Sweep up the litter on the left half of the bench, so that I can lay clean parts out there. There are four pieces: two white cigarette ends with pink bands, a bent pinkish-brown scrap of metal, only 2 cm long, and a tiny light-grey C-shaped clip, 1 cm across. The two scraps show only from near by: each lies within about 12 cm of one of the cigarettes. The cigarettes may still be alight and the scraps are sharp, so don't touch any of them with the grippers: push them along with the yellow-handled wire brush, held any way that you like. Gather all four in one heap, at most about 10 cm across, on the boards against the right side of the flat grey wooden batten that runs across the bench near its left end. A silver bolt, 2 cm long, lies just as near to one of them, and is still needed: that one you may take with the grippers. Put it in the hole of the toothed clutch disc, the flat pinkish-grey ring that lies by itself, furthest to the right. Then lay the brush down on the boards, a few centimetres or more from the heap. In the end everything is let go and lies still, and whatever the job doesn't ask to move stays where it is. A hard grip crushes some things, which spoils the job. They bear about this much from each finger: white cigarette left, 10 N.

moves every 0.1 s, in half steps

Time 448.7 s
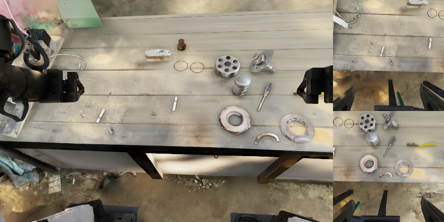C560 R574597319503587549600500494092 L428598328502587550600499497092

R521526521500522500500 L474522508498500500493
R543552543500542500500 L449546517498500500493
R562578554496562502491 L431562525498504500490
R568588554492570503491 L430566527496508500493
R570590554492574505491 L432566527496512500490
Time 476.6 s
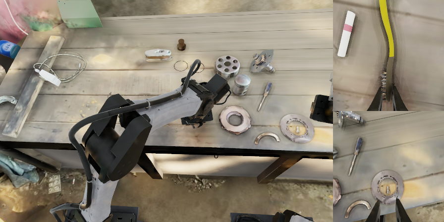C560 R597639331516583554596499472020 L507670343495595532599501514013

L424498475494492500490
L424498475494492500490
L420498473496494500490
L428498477496496500490
L424496477494496500490
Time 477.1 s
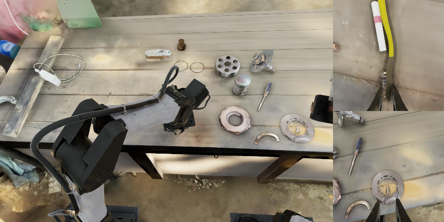C560 R597639331516583554596499472020 L493670339494595530599501517013

L422496475
L430496477
L428496475496500500490
L424494475498504498490
L430494477
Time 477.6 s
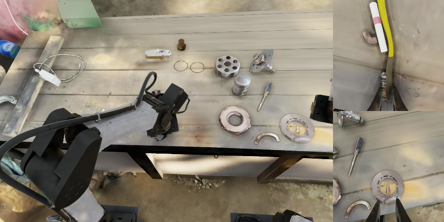C560 R597639331516583554596499472020 L479670334494595529598501517013

L428494477496506500490
L428494477498510498490
L437494480498508500490
L433494480498512500490
L429494481498516498490
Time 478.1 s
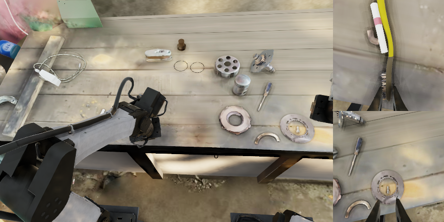C560 R597639331516583554596499472020 L465670330495596528599501513013

L435494482498514500490
L435492484498520500490
L431492485500524498490
L439492486500520498490
L439494490500526498490
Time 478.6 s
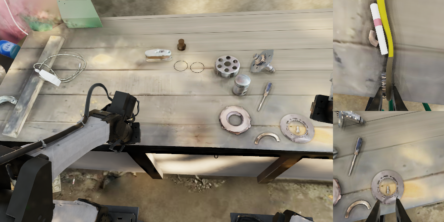C560 R597639331516583554596499472020 L451671327498596527600501504013

L433492494500532498490
L441492494500528498490
L440490496502534500490
L436486498502540498490
L446486498502536498490
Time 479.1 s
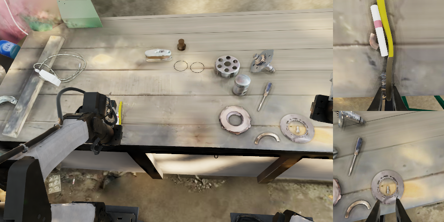C560 R597639331516583554596499472020 L436671327502597526599500490013

L444486504502542500490
L439486510502546498490
L447484516504540498490
L444486526504546500490
L436486530504550500490
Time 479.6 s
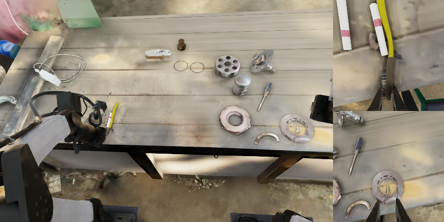C560 R597639331516583554596499472020 L424671328510597523595498468013

L444486530504542500490
L440486534506542502490
L435484540506542502490
L440486538506534500490
L437486544506524502490
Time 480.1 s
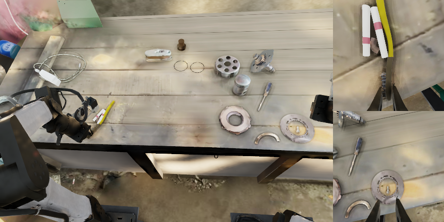C560 R597639331516583554596499472020 L413671333516597520585496448013

L433486549506518502490
L441486544506512502490
L437486542504494504490
L433486543504480502490
L436486534502462502490
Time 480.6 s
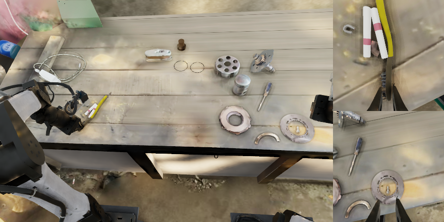C560 R597639331516583554596499472020 L402671341516597520584497446013

L445486520502450502490
L453486511500442502490
L448486507500436502490
L436488502500434502490
L420486497500432502490
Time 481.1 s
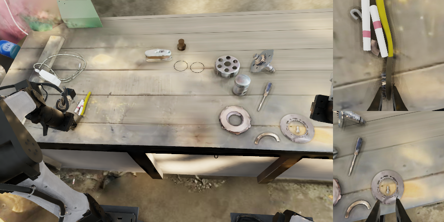C560 R597639331516583554596499472020 L394671341509597523597497475013

L405488492500438502490
L395488491500448504490
L414490496500462504490
L413490494500476504490
L409492492500486504490
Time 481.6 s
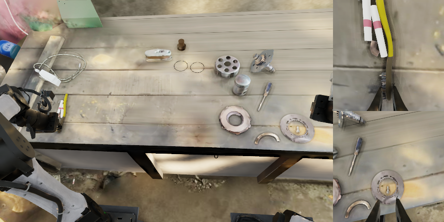C560 R597639331516583554596499472020 L379671340503597524600497500013

L419492489500490504490
L417492487500498504490
L415494486500506502490
L425494489500508504490
L423494489500510504490
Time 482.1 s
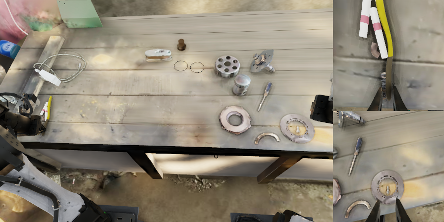C560 R597639331516583554596499472020 L365671337502597525600497501013

L427494493500512502490
L424494495500512504490
L443494494500508504490
L454494495500508502490
L458496497500506502490
